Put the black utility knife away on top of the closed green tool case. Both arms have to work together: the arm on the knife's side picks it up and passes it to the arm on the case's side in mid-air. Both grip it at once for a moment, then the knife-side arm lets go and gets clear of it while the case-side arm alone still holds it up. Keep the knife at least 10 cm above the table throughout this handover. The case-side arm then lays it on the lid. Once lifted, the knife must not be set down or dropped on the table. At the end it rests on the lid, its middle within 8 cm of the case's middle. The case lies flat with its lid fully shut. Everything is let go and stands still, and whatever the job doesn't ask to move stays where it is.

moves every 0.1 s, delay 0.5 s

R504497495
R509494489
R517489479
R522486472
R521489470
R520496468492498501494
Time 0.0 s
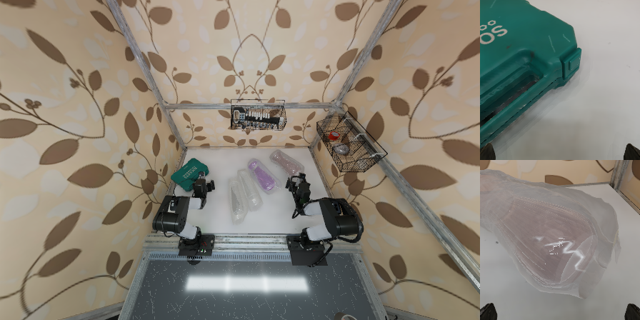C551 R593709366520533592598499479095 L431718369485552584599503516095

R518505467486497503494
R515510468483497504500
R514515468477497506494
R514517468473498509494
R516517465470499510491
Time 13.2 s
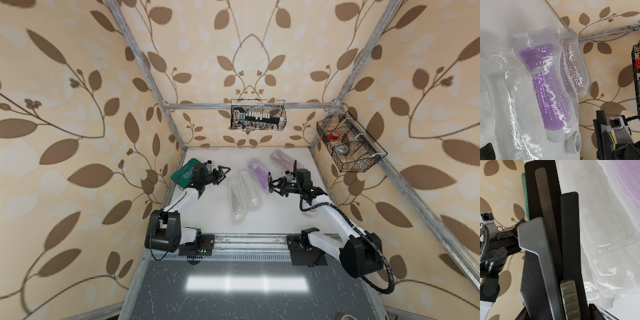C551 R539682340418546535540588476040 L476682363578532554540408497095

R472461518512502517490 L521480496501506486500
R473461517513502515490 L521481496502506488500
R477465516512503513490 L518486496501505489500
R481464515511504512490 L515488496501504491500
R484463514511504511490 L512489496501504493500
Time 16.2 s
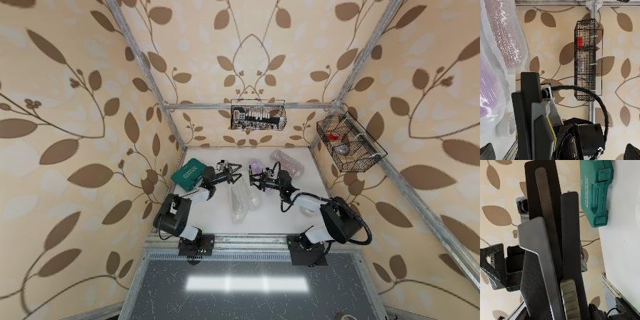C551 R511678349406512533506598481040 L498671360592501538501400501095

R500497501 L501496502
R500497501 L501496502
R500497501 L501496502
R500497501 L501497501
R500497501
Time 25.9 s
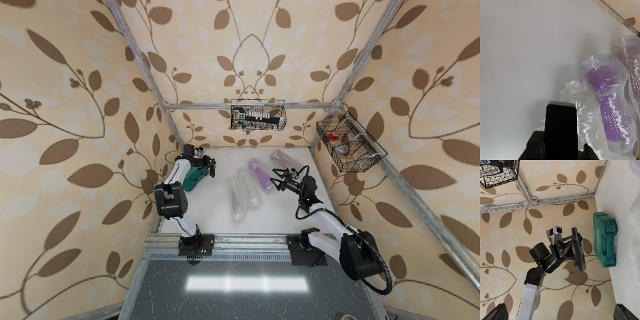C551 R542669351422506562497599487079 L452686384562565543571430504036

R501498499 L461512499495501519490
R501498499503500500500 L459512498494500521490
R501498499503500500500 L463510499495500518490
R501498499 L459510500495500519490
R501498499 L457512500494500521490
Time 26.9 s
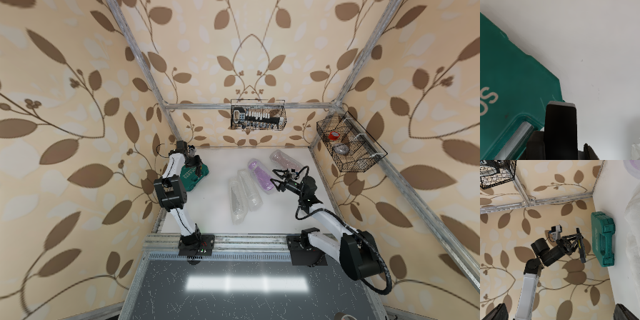C551 R542671351422507562497599486079 L424695390525587542595469507036

L469522502497501509490
L478522501498501506490
L484522498498502504490
L490518495497501502490
L493518494496501501490
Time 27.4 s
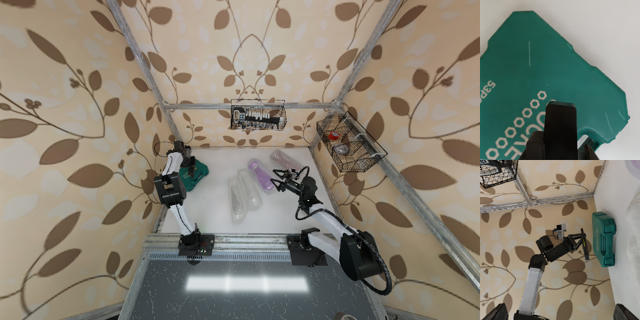C551 R542670351422506562497599487079 L408702393504592539599492509036

L495517494496501501490
L497518493496501500490
L497519492495500500490
L497518492496500500490
L497515492496500500490
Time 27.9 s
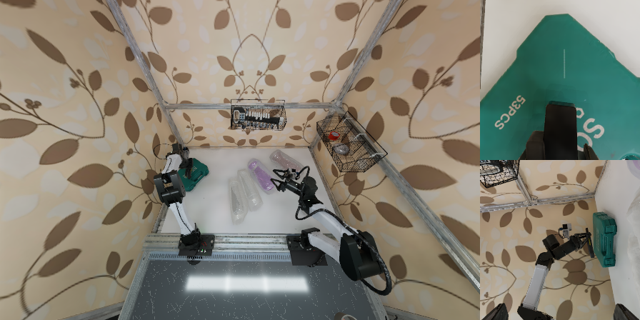C551 R543670351422505562497599488079 L401708396498592540600499509036

L498514492496500500490
L497514492496500500490
L498513492496500499490
L498512491495500499490
L498509491495500499490
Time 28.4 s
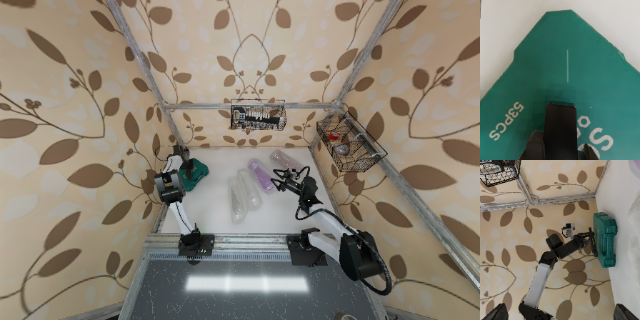C551 R543670351422505562497599489079 L400712396497591540600499508036

L498508491495500499490
L498507491495500499490
L498507491495500499490
L498507491495500499490
L498507491495500499490
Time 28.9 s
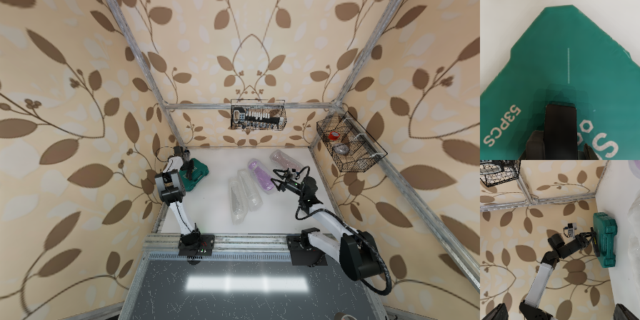C551 R543670351422505562497599489079 L400714396497591541600499508036

L498507491495500499490
L498506492496500499490
L499504493497501500490
L500501496
L500501496
L501501496
L501501496
L500501496
L500501496
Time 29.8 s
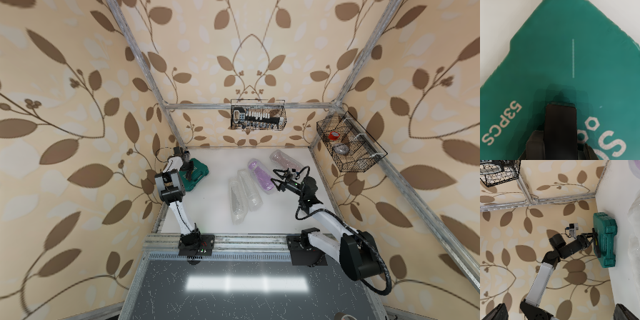C551 R543670351422505562497599489079 L400715395497592539600499508036

L500501496
L500501496
L500501496
L500501496
L500501496
L500501496
L501501496
L501501496
L501501497498499499532
L501501497498499499532
L501501497498499499528
L500501498
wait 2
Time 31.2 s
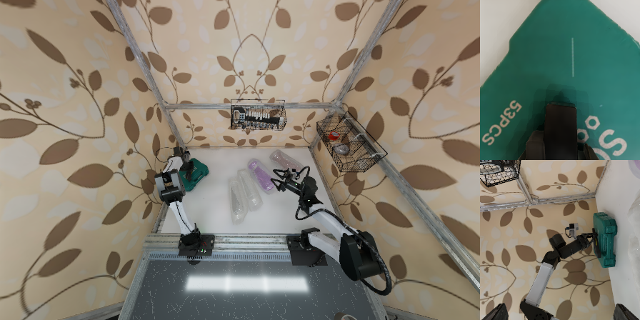C551 R543670351422505562497599489079 L400715395498592539600499507038

hold
L500494499
L500487499
L500469497
L500451498
L501437493504500501500
L502428486505500501500
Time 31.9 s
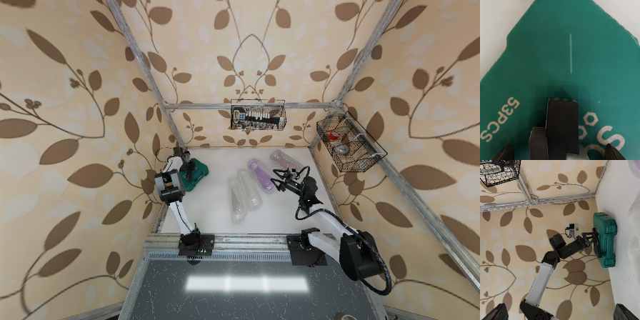C551 R543670351422505562497599489079 L400715394498593537600499507067

L504423479505500501500
L504421477505501501500
L505434480504501501500
L506448482503502501500
L506468488
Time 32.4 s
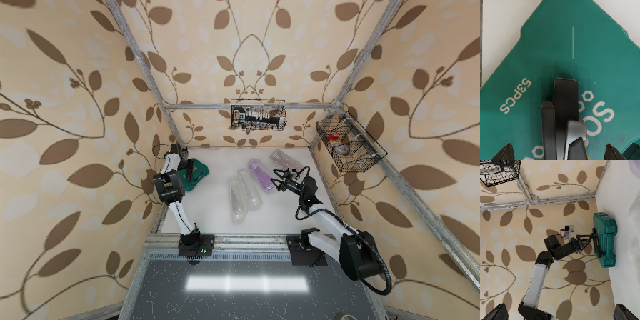C551 R543670351422505562497599489079 L399706391499595533600498508067

L505480493
L504484499504502501500
L502484502505501501500
L502483504506501501500
L502483505507501502500
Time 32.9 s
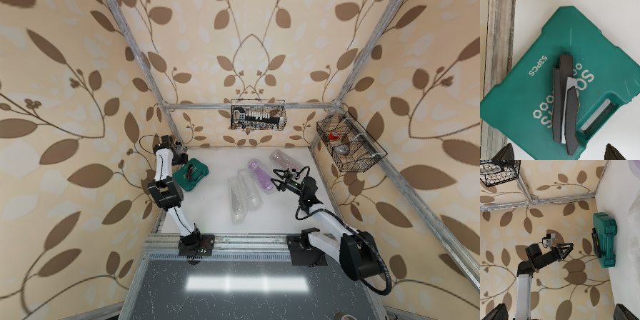C551 R543670351422505562497599489079 L399684384497594535600499510067

L501482506507501502500
L501482507507501502500
L501482507507501502500
L501482507508501502500
L501483507507501502500
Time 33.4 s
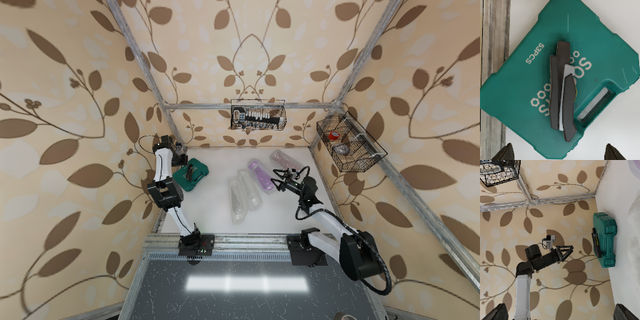C551 R543670351422505562497599489079 L400684381499595531600498509067

L501483507507501502500
L501483507507501502500
L501483507507501502500
L501483507507501502500
L501484506507501502500
L501486506506501501500
L501490505505501501500
L502495505503501500500
L502498504
L502498503
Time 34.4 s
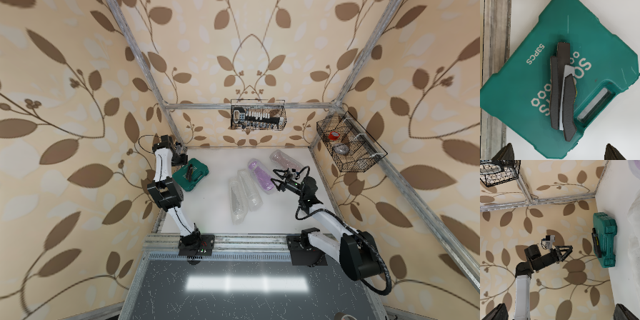C551 R543670351422505562497599489079 L400683381499595531600498509067

L502498503
L502498503
L502498503
L502498503
L502498503
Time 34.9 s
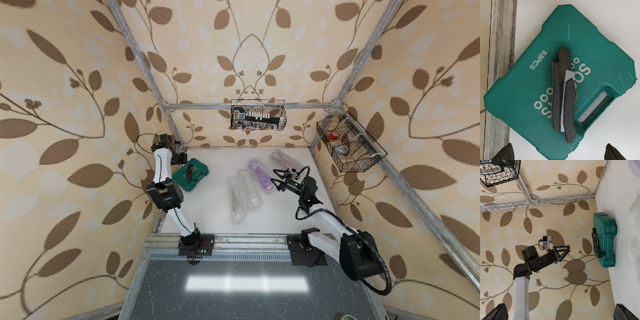C551 R543670351422505562497599489079 L400680382497594535600499509067

L502498503
L502498503
L502498503
L502498503
L502498502
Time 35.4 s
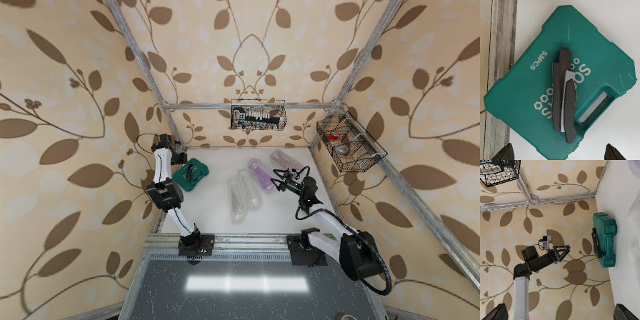C551 R543670351422505562497599489079 L400680382497593535600500509067

L502498502
L502498502
L502498502
L502498502
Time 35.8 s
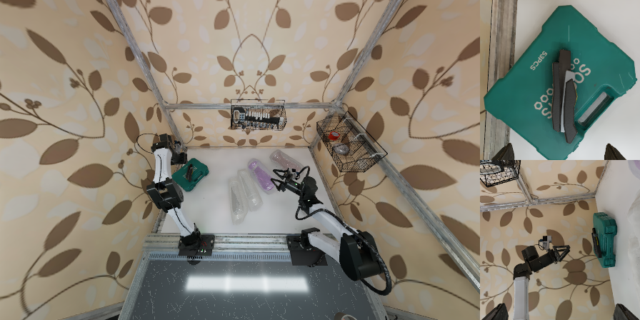C551 R543670351422505562497599489079 L400680382497593535600500509067

done
